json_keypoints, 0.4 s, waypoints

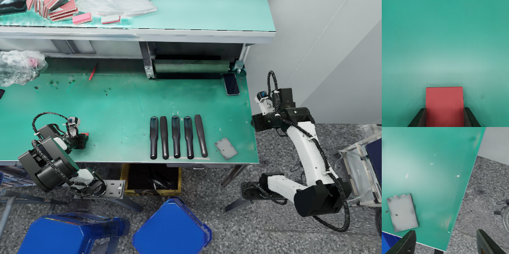R 254 -323 187, 42 13 -90, 31 -95 1, 63. L 242 497 14, 60 -1 -80, -2 -100 0, 39. Camera -168 -17 951, 45 -2 -89, 0 -100 2
{"right": {"points": [203.0, -338.4, 294.8, 240.8, -283.7, 186.7, 266.5, -362.3, 187.6]}, "left": {"points": [170.2, 497.7, 110.2, 241.2, 467.6, 13.7, 242.3, 526.2, 14.0]}}

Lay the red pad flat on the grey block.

{"right": {"points": [207.4, -382.5, 331.5, 251.7, -334.1, 222.6, 264.1, -417.1, 223.1]}, "left": {"points": [168.6, 494.0, 150.3, 236.9, 469.7, 51.6, 237.6, 517.8, 52.0]}}
